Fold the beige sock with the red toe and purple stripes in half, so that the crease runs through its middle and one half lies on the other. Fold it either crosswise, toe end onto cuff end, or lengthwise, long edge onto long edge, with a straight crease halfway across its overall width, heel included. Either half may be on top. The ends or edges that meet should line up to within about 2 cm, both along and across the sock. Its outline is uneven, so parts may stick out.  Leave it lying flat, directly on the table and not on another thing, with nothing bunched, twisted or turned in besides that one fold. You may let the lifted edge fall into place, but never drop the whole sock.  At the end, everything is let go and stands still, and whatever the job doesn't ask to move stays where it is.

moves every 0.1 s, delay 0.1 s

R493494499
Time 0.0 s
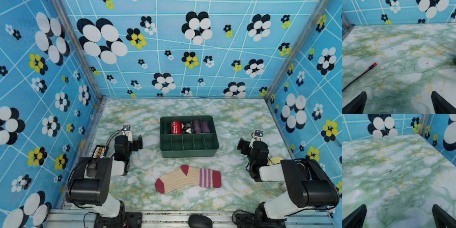C552 R606709367527541587596499471091 L444707377501540592600502498090

R486488499499501501500
R481482498499502501494
R480477499500503502494
R482478499499504502493
R483482498497504503500
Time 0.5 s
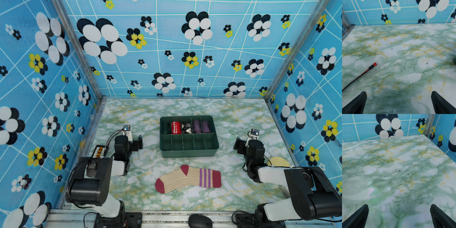C552 R597705366524542587596500473083 L444707377501540592600502498090

R482484496496504503495
R481484495495504503500
R479485494495503503494
R479486494494503503500
R478487493494503503494
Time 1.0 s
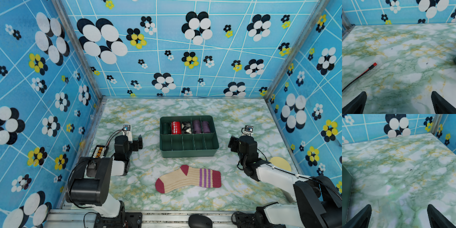C552 R587700365521548585597502475075 L444707377501540592600502498090

R477487492493503504500
R476487491493502504495
R476487490493502504500
R475488489493502504494
R475488488492502503500
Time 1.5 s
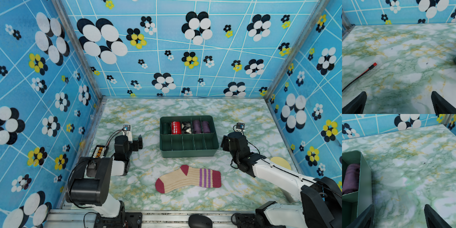C552 R574696363515557581597505478066 L444707377501540592600502498090

R474489488491502503494
R474492487490502503500
R473498485489502502494
R472501483488502501500
R471501483487502501494
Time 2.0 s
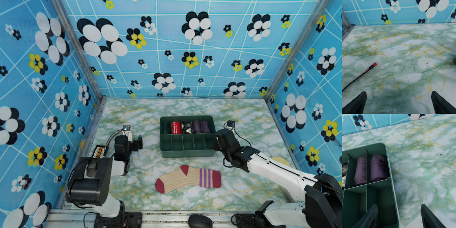C552 R559693359509566574598509481057 L444707377501540592600502498090

R471499483488502501500
R470500481488502501494
R469502479487502500500
R467504477486502500494
R467506476485502500495
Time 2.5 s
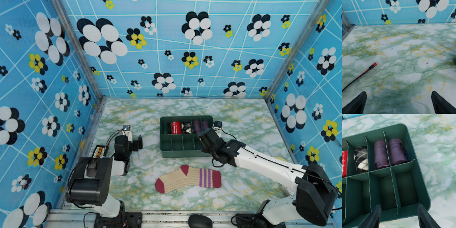C552 R543693354505576565598510481048 L444707377501540592600502498090

R481505480489503499500
R481506479489503499500
R479507478489503499500
R480504481491502499500
R477506479490502499492
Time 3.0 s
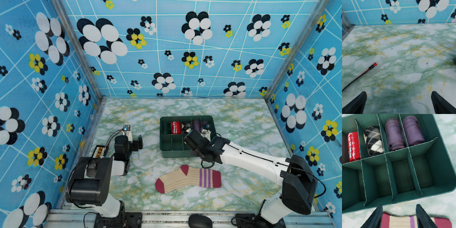C552 R531695347503583555598509480045 L444707377501540592600502498090

R477507477489503498492
R479506480491502498500
R478509476491502497500
R479510474490503496500
R481508478492503497500
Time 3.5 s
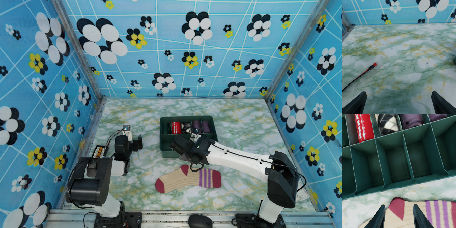C552 R519697341503588547597508479038 L444707377501540592600502498090

R480510475492502497500
R481510473492503497500
R482508476493502497500
R479510474493502496500
R480512472493502496500
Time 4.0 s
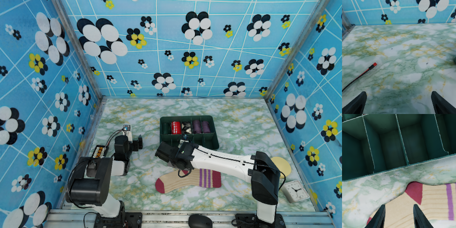C552 R507701333502591541597508478038 L444707377501540592600502498090

R482511474493502496500
R482512471494502496500
R483511472494502496500
R483511473495502496500
R493508480496502496500
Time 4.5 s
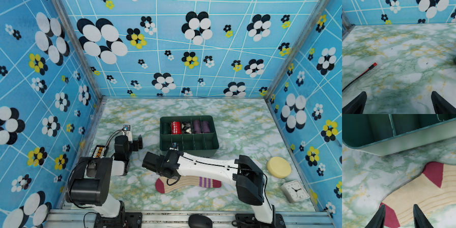C552 R496705325500593536597508477038 L444707377501540592600502498090

R497507483497502496500
R499505485498502496500
R497505485498501496500
R497506484498500495500
R500505487498500495500
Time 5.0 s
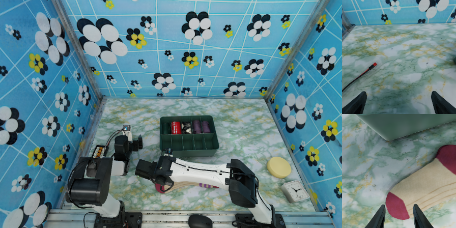C552 R490707319499594534597510477038 L444707377501540592600502498090

R502504489498501495500
R503503490498501495500
R503503490499500495500
R502504490499500495500
R504504491499500495500
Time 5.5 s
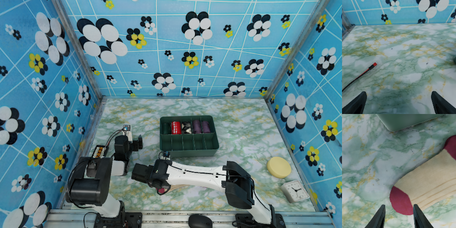C552 R487709316498594533597510477038 L444707377501540592600502498090

R505503493499500495500
R508502495499500495500
R508501496499500495500
R508501496499500495500
R508501496499500495500
R507501497499500495500
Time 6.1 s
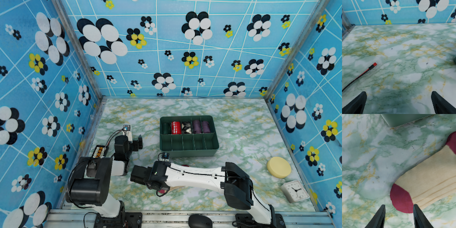C552 R486709315499594533597509476038 L444707377501540592600502498090

R506501497499500496500
R504501498
R503501499
hold
hold
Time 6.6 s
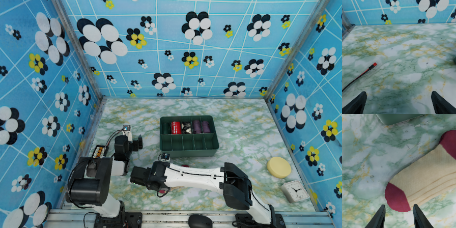C552 R488709314503595532597505476038 L444707377501540592600502498090

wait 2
R492506503
R486511505
R486518505
R491521504
R494518503
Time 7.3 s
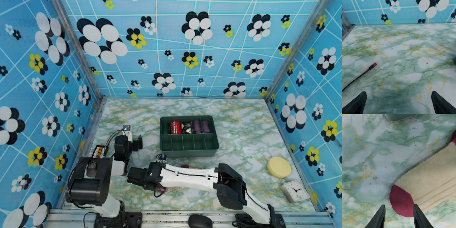C552 R485713315504595532597504476038 L444707377501540592600502498090

R493514504
R494512504
R495512503
R497510503
R499511503
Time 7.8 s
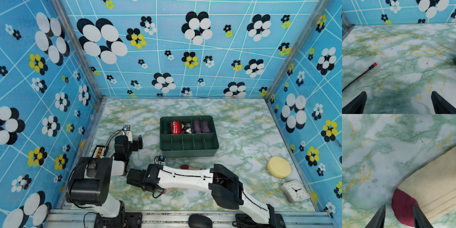C552 R483718315503595532597505476038 L444707377501540592600502498090

R500512502
R501513502
R502514502
R502511502
R502509502
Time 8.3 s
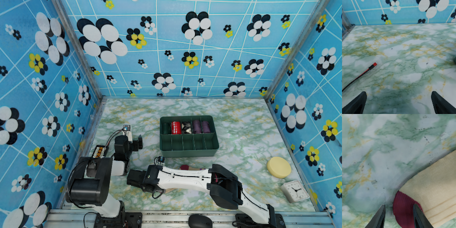C552 R482720316502595532597506476038 L444707377501540592600502498090

R502507502
R502507502
R503507502
R503506501
R502504501
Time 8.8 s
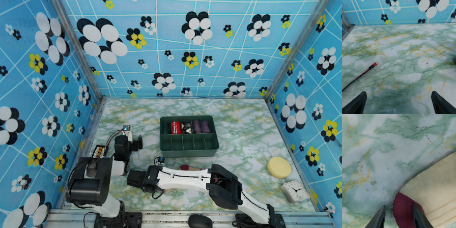C552 R482721316502595532597506476038 L444707377501540592600502498090

R502504500
R502503500
R502503499
R502502499
R502502499
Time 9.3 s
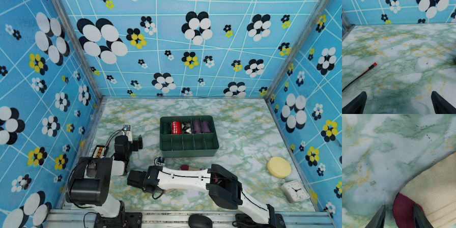C552 R482721316502595532597506476038 L444707377501540592600502498090

R502502500
R502502500
R502502499
R502502499
R502502499
R502502500
R502502500500500499462
R502502499500500499462
R502504499499500499484
R503503499499500498492
R503503499499500498492
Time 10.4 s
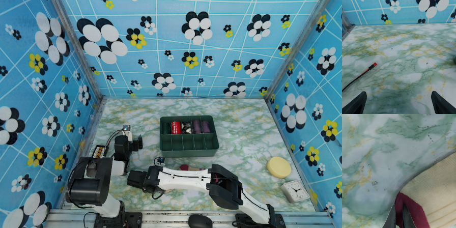C552 R482721316501594533597508477009 L444707377501540592600502498090

R503503499499500498492
R503494499498500499492
R504485499496500499492
R505474499494500501492
R506463500492499503492
R502464502495499504492
R498465502498499506492
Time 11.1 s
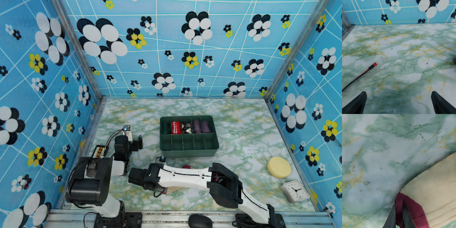C552 R485721315504596527597502476009 L444707377501540592600502498090

R494466501501499507492
R491466501502499508492
R491466502502499508492
R490466503502499508492
R490468503503499508492
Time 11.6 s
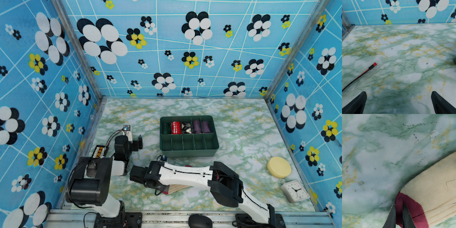C552 R486718315505597523597501476009 L444707377501540592600502498090

R491475503503500507492
R495487502502500504492
R498498502
R499504502
R499504502
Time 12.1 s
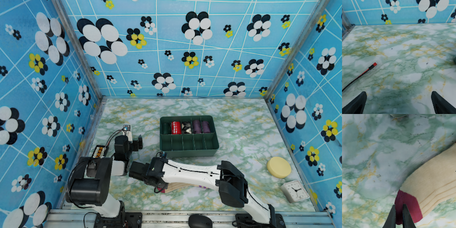C552 R484711315498597525597508476009 L444707377501540592600502498090

R499504502
R499504502
R499504501
R499504501
R499503501
R499503502
R500504502
R500504501
R500505500
R501504500
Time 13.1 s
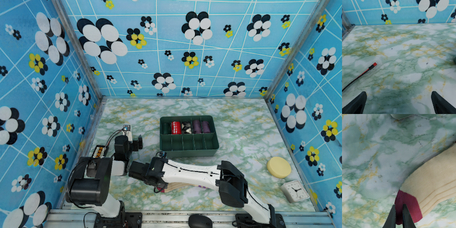C552 R484711316498597526597508476009 L444707377501540592600502498090

R501503500
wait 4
R506486500497499502492
R512471501494498505492
R518461501492497507492
R522451500490496510492
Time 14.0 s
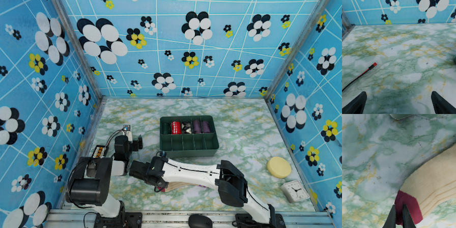C552 R485711317498597524597508477009 L444707377501540592600502498090

R523449497491495511492
R524455494490494511492
R525464492490493510492
R526469492491493510492
R526471493492492511492
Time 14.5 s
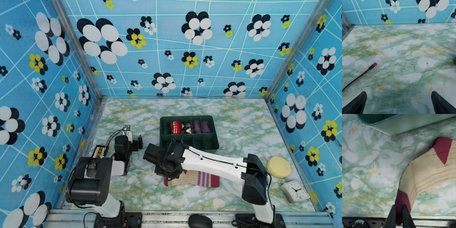C552 R496696319487598516596516479009 L444707377501540592600502498090

R525471493492492512492
R523472494493492514492
R523474495494492515492
R524477494494491515492
R523478494495491515492
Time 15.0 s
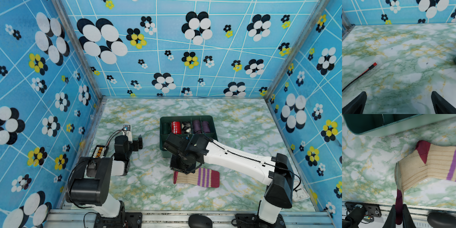C552 R508689320478597509596523483009 L444707377501540592600502498090

R522481494496491516492
R522483494496491516492
R520486494497490516492
R518487495497490516492
R516489494498490516492
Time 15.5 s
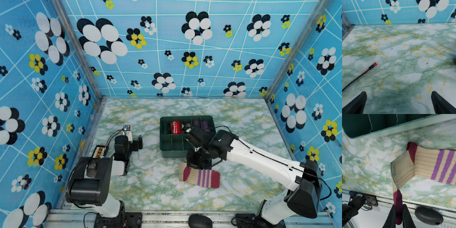C552 R520686322467594504593534486009 L444707377501540592600502498090

R515490494499491515492
R514491494499491515492
R513493494499491515492
R512495494499491515492
R512496494500491515492
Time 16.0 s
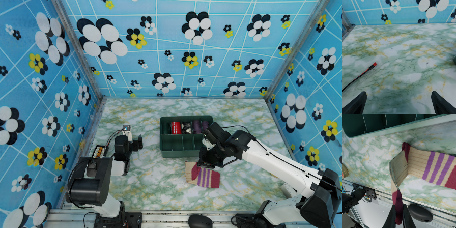C552 R531686323456590500589544490009 L444707377501540592600502498090

R511496494501491515492
R510497494501491514492
R509497494501492514492
R509498494501492514492
R509499494502492514492
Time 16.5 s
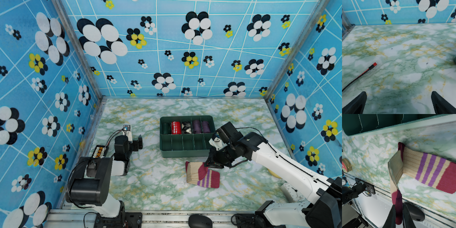C552 R539689323447585498585552493009 L444707377501540592600502498090

R508500494502492515492
R506500494502492515492
R505500494502492515492
R504499494503492516492
R504498494504492516492
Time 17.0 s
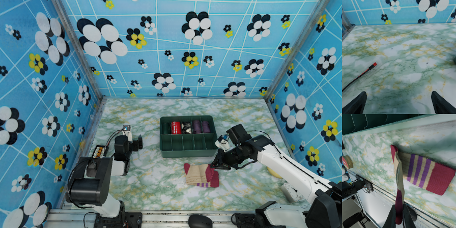C552 R546694324441581496581559495009 L444707377501540592600502498090

R504498495504492517492
R503498495504492517492
R503500495504492517492
R502502495504492517492
R502505495504493518492
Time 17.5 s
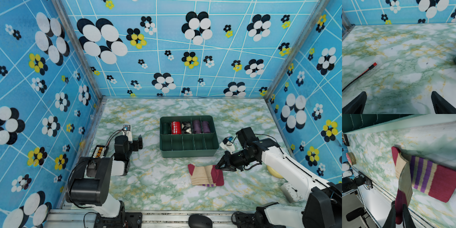C552 R551698324434575496576566499009 L444707377501540592600502498090

R502507495503493518492
R502508496504493518492
R501508496504493519492
R501509496505494520492
R500509496506495520492
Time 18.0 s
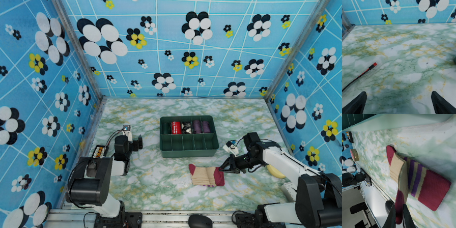C552 R556705324427568495568573502009 L444707377501540592600502498090

R497503497506496517492
R495500497506496517492
R495498498505497517492
R496500497504498516492
R494498497503498514492
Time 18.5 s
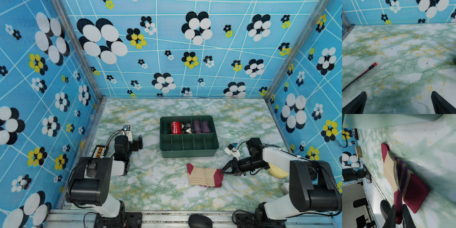C552 R559712325421560494560580507009 L444707377501540592600502498090

R493496497503499514492
R493496497503499514492
R495497497502500514492
R495497496502500513492
R495497496502501512492
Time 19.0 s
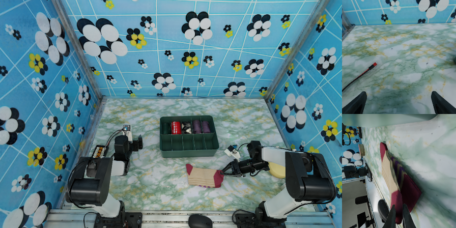C552 R560715325417555494554583510009 L444707377501540592600502498090

R494495496501501511492
R494493497501501510492
R494492497500501509492
R494491497500501508492
R494491497499501508492
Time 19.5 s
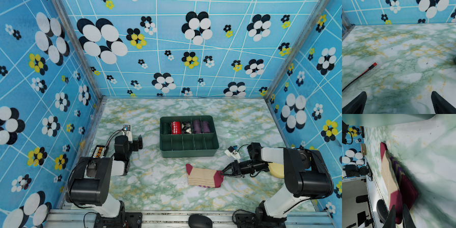C552 R560717325415553494552585512009 L444707377501540592600502498090

R494491497499501508492
R494491497499502508492
R495492497499502506492
R497493498499501505492
R498494500
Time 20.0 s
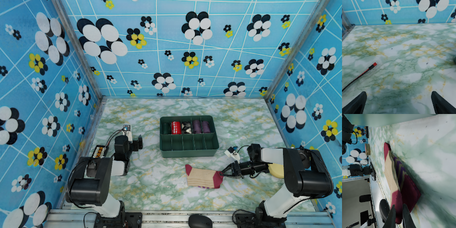C552 R558715324413548494547587511009 L444707377501540592600502498090

R499496501
R500497501
R500499501
hold
hold
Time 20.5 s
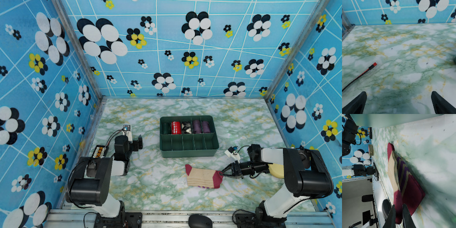C552 R558714324411546495545588511009 L444707377501540592600502498090

hold
R500500501500500499522
R500500501500500499522
R501500501500500499517
hold
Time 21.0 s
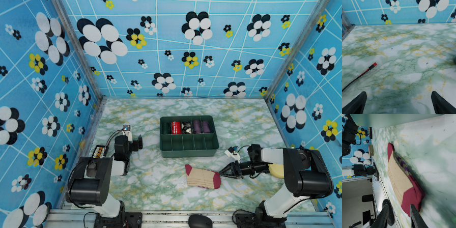C552 R558714324411546495545588511029 L444707377501540592600502498090

hold
hold
R505495500500500499514
R510490500500500499514
R513484500501500499520
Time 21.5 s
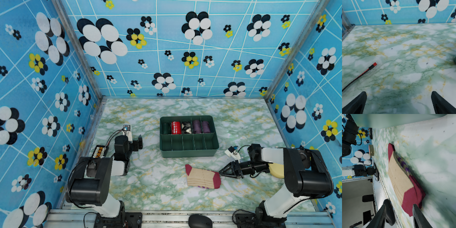C552 R559713325411546495545589510043 L444707377501540592600502498090

R513480498501499499513
R511477494500498499519
R510474493499497498513
R509472492498497498518
R509470491498497498511
